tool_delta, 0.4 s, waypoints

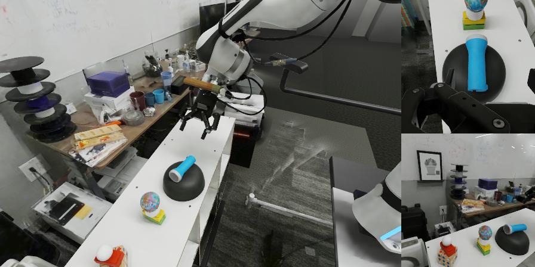R -34 441 528, -39 68 -61, -85 -2 52, 88. Camera 633, 0 63 77, 100 0 0

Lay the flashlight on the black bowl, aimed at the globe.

R502480487501492503500
